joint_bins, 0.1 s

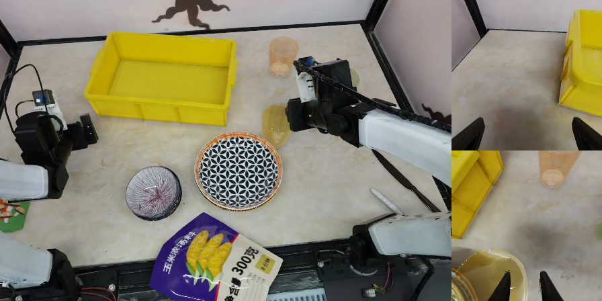R joints 15 74 38 -10 -1 6, 336 -218 101, 66 18 -73, 18 -98 -9, 31. L joints 0 90 21 44 -5 -2, 384 333 73, 90 12 -41, 12 -99 -1, 93. Camera -117 -1 715, 50 -6 -86, -11 -99 0

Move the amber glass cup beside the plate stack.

128 130 128 130 128 128 83 128 128 128 128 128 128 255
